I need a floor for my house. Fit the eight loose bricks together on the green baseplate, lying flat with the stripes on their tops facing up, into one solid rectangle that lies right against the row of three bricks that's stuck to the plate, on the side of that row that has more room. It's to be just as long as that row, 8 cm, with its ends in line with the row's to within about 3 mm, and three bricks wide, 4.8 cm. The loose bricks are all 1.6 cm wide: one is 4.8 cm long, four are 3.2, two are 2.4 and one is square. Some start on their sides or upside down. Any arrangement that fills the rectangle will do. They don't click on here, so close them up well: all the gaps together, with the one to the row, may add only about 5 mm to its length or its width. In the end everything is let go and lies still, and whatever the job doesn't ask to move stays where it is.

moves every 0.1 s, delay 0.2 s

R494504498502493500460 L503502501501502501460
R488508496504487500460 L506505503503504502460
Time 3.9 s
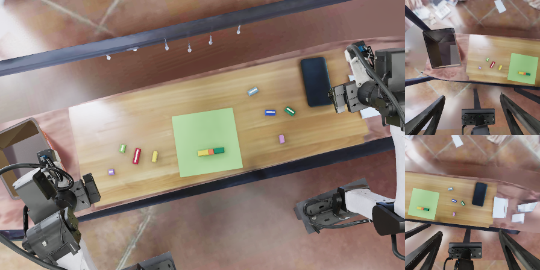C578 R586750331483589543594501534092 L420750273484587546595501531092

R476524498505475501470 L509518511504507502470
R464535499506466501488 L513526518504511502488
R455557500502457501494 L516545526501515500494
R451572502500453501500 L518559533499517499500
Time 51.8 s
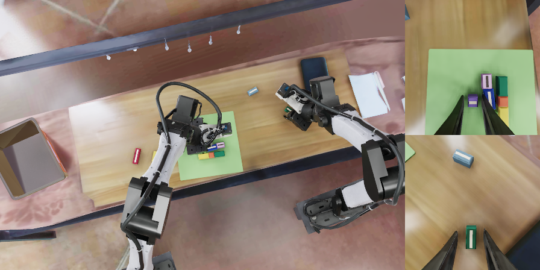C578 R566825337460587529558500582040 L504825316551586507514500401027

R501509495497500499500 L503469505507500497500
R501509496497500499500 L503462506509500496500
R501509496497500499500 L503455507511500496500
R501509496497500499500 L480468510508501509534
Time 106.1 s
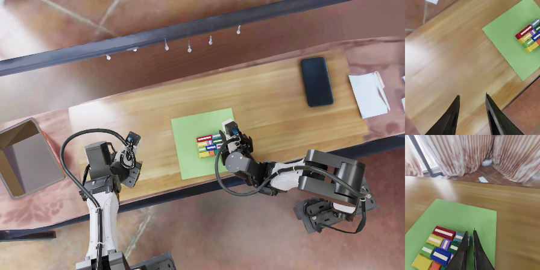C578 R512818321457545578589505546007 L447811298526585545589497455041

R540527507500509483500
R529525501501506487500
R520521498502504492500
R516525495501502493500
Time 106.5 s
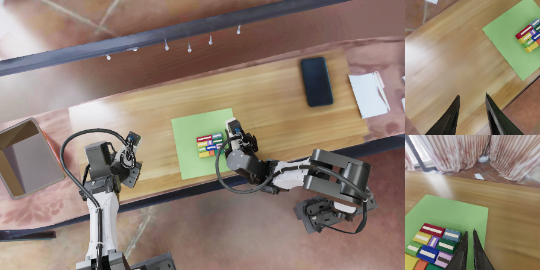C578 R516820322463549579590499543007 L447811298526585545589497455041

R514529493500500493500
R515530493499500493500
R516530493499500493500
R518529493498500491500
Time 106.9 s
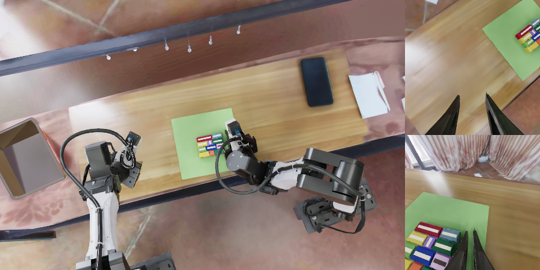C578 R516823322463549579590499543007 L447811298526585545589497455041

R520530493498500489500
R522532492497500488500
R523535492497500487500
R523535492497500487500
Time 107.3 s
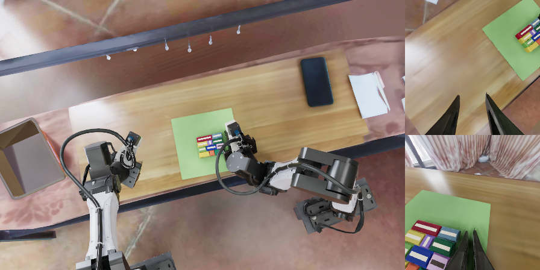C578 R516824321462548579590500543007 L447811298526585545589497455041

R524535492496500487500
R524534492496500487500
R523534492496500487500
R523534492496500487500
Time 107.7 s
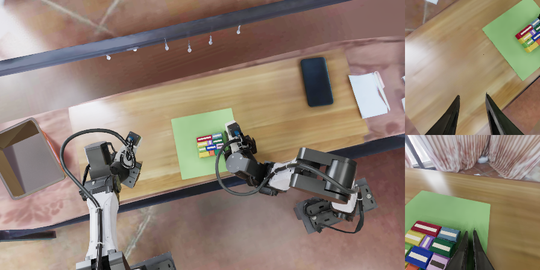C578 R516824321463548580590499543007 L447811298526585545589497455041

R523533492496500487500
R523533493496500487500
R523533493496500487500
R519523494497500490500
R515514495498500493500
R515514495498500493511
R515514495498500493511
R515516495498499494515
R514515495498499494510
R514516494498499494511
